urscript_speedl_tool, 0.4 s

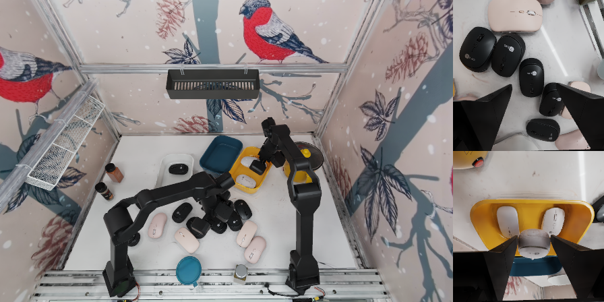R 146 771 590, -23 96 14, -49 1 -87, 53. L -50 807 344, 11 99 -7, -51 0 -86, 75. Camera 878, 0 76 65, 100 0 0

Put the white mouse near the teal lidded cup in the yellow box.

speedl(in_tool([0.019, 0.000, 0.059, 0.00, 0.00, 0.00]), a=5) # right
rq_move(120) # right
speedl(in_tool([-0.010, -0.006, 0.068, 0.00, 0.00, -0.04]), a=5) # left
rq_move(34) # left
